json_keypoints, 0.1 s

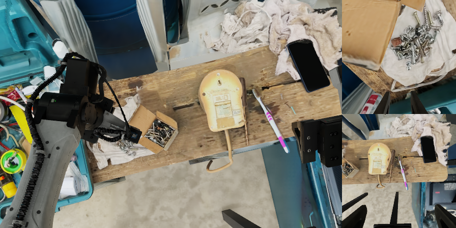R 274 -299 302, 47 -1 -88, -2 -100 -1, 94. L 410 108 71, 10 -7 -99, -81 58 -12, 29. Camera 245 -28 818, 19 -4 -98, -22 -98 0
{"right": {"points": [217.4, -298.4, 407.7, 274.9, -242.1, 302.0, 272.1, -356.0, 301.3]}, "left": {"points": [398.2, 116.5, 189.9, 390.4, 122.0, 67.8, 429.9, 93.7, 73.8]}}

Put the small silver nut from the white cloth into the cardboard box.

{"left": {"points": [399.2, 112.2, 177.2, 391.0, 123.6, 55.6, 425.7, 91.2, 59.6]}}
